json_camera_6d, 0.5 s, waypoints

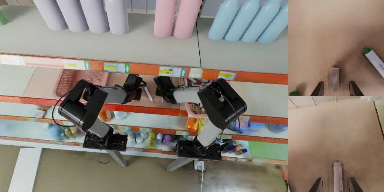R 114 -44 948, 1 -21 98, 98 18 3, 40. L -55 -23 946, 11 -10 99, 98 19 -9, 39. Camera 844, 1 -48 -88
{"right": {"position": [0.114, -0.044, 0.948], "rotation": [0.185, -0.960, -0.210, 0.983, 0.182, 0.032], "gripper": 0.040}, "left": {"position": [-0.055, -0.023, 0.946], "rotation": [0.181, -0.977, -0.116, 0.977, 0.192, -0.093], "gripper": 0.039}}

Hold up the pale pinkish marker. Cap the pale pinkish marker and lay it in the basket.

{"right": {"position": [0.117, -0.027, 0.966], "rotation": [0.145, -0.977, -0.158, 0.989, 0.143, 0.024], "gripper": 0.024}, "left": {"position": [-0.057, -0.015, 0.960], "rotation": [0.202, -0.976, -0.085, 0.973, 0.210, -0.098], "gripper": 0.025}}
